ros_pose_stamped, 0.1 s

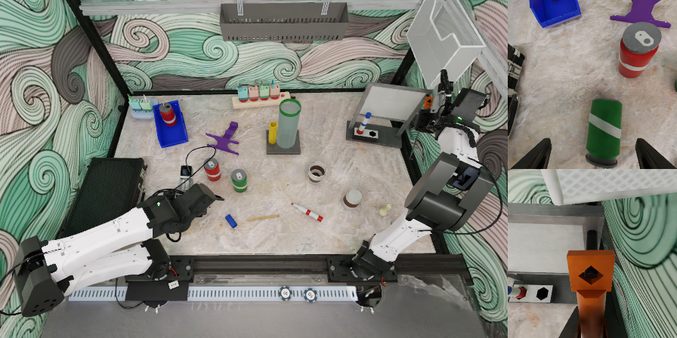R 434 -535 194, 76 -16 -63, -18 -98 3, 18. L 196 223 113, 69 14 -71, 3 -99 -17, 76. Camera -157 2 876, 51 2 -86, 0 -100 -2
right_pose: {position: {x: 0.4340, y: -0.5345, z: 0.1935}, orientation: {x: 0.899, y: -0.077, z: 0.427, w: 0.051}}
right_gripper: {position: 0.0180}
left_pose: {position: {x: 0.1963, y: 0.2228, z: 0.1126}, orientation: {x: -0.925, y: 0.019, z: -0.371, w: 0.082}}
left_gripper: {position: 0.0757}

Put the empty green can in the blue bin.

right_pose: {position: {x: 0.4340, y: -0.5345, z: 0.1936}, orientation: {x: 0.900, y: -0.077, z: 0.426, w: 0.051}}
right_gripper: {position: 0.0133}
left_pose: {position: {x: 0.1671, y: 0.2266, z: 0.0989}, orientation: {x: -0.930, y: 0.033, z: -0.355, w: 0.087}}
left_gripper: {position: 0.0768}
